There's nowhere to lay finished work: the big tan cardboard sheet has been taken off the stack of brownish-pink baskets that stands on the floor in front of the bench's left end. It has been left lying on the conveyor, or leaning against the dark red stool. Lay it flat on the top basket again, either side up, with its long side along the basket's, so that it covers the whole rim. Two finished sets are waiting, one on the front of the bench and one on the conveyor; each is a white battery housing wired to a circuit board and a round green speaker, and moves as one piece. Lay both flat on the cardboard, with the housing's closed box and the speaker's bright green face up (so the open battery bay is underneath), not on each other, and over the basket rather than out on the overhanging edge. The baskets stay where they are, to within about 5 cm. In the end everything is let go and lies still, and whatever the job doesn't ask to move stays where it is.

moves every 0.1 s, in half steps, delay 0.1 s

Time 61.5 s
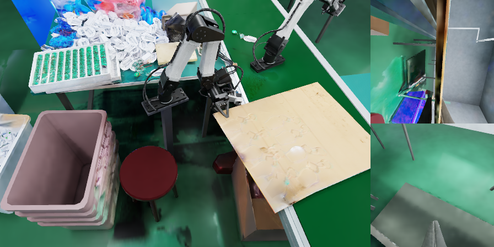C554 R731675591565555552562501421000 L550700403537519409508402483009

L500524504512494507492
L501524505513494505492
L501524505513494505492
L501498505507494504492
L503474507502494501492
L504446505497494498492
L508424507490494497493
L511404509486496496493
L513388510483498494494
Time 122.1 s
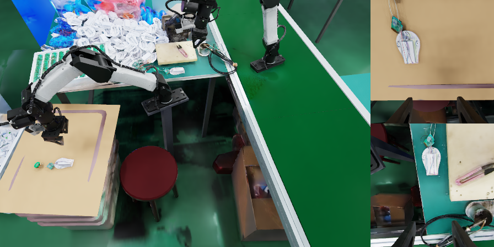C554 R514665489479598498493501600046 L373710383501600500498500600056

R555420528496502526500 L521380585497498512505
R546438532498504522500 L524392573498498511500
R528468526499502513500 L523416551500496507500
R526476534501506510500 L527420551500498507500
R526476546502508508500 L536420557500498507500
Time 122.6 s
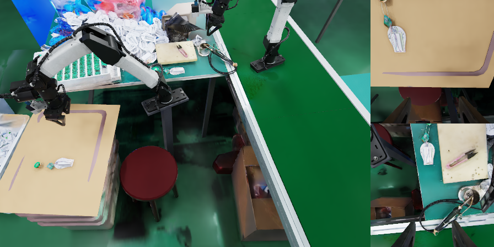C554 R527653493467594497496502600046 L376695396497600499497501600061

R538472558502512508500 L547412570500500507500
R530472548502508508500 L531416558498500511500
R535478551501510505500 L536418557500500512500
R537486559503512502500 L545426557501498510500
R545490573503516499500 L557426564502498508500
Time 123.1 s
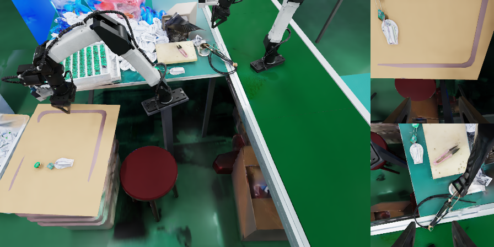C554 R534648503463593501504501600046 L383687406495600499497501600061

R534490556502512501500 L543432553501498510500
R539488551502512501505 L546432551501500510500
R546490551503512499505 L557438553501498510500
R555490563503516499500 L571440561502498508500
R544490547503512499500 L556444550502500508500
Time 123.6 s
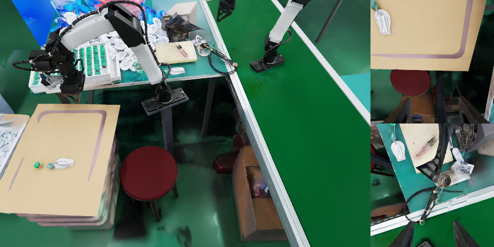C554 R542647515464593507517500598050 L392680415493600499496501600061

R549492543503512499500 L552444550503500511505
R555494545501514498500 L556450554504498509505
R569496555501520498500 L568452566504498509500
R551494540503512499500 L551454551504498509500
R553494529503512499500 L544454554504498509500
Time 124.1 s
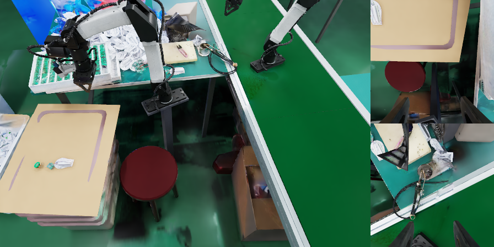C554 R553645527465593514532498595050 L402674426490599499497500600065

R559498530501514498500 L542458562507496509500
R576500541501520498500 L552458580507498509500
R557496529501514498500 L544460559507498509500
R556498519501512498506 L542456555508496510500
R561500518501514498506 L542458562509494508500
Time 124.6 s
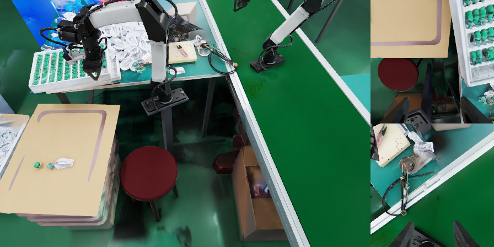C554 R565645534468593520544496590051 L408669438486599501497498600065

R576504525499520497500 L549456578510496506500
R560500517500516500500 L542460562509496508500
R530500504 L547458554510494506500
R507502497 L553456555512494507500
R498502496497494501500 L562454568514496508500
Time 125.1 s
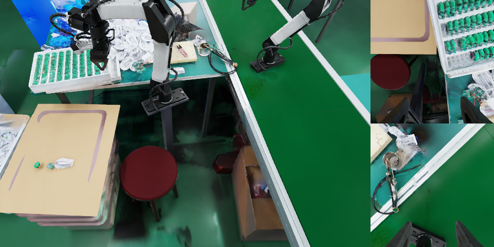C554 R577645538472592526555494583056 L414665450484599505496495600065

R497502498 L553458552512496507500
R497502498 L557460546513494505500
L564462545514492504500
R497500498 L574458556517496503500
R497500498 L562462540514496504500
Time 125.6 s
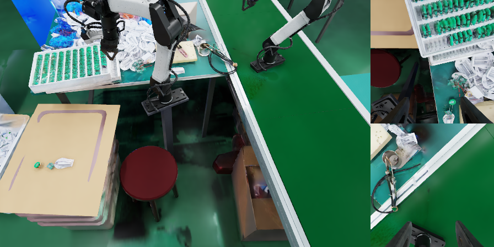C554 R577645538472593525554494584056 L423660462482598510497489599065

R497500498 L565462532515494502500
L572462531516492500500
L586458540519496500500
L570464528516494500500
L572466520517494499500
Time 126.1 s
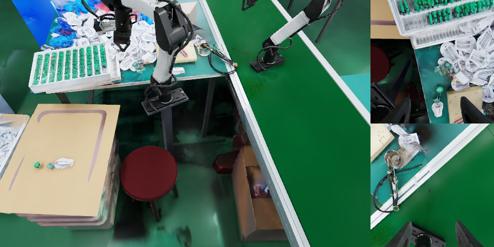C554 R576645537471593524553495585056 L435656471481597517497483598065

L577468520518494497500
L592466525519496495500
L572472513516494496500
L568488511514492492500
L572500515511492490500
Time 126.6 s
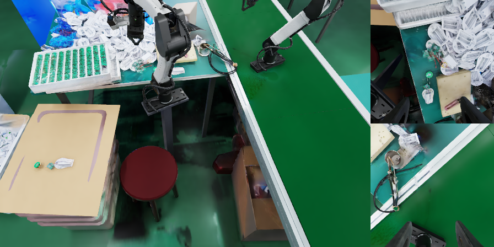C554 R576645537471593524553495585056 L448652477484596524497476597065

L583506522510496487500
L579514524509496489500
L570522523507492488500
L569530529507492488500
L545516527510490492500
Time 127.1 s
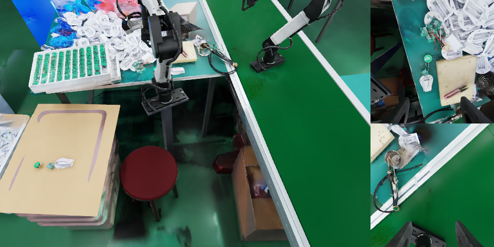C554 R576645537471593524553495585056 L463658481493597521496479598065

L545520527509492493500
L552528526505492491500
L568540527503496490500
L550528521504494493500
L549528515504492493500
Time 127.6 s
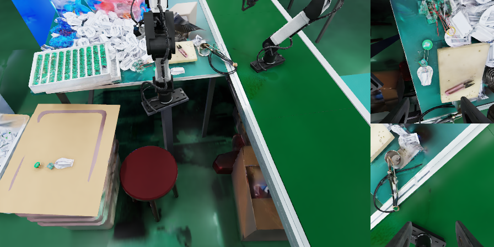C554 R576645537471593524553495585056 L475667484498598517493482598065

L556528512504492493500
L568540508501496491500
L551528507501494494500
L548532505501492494500
L551540505499494495500
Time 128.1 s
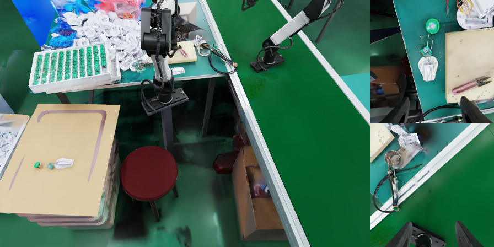C554 R576645537471593524553495585056 L485675485501599513491487599065

L555548498496496495500
L542536500499496495500
L529528506502494497500
L521526508502496497500
L519530507499498497500
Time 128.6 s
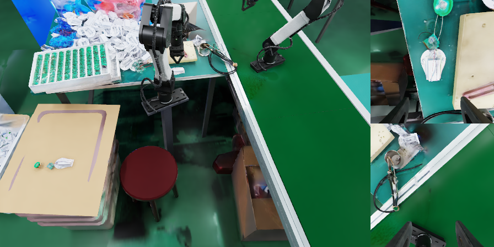C554 R576645537471593524553495585056 L492684484501600508489492599065

L516526505498500499500
L516518505
L516512505501500498500
L512512503
L511512502499500497500
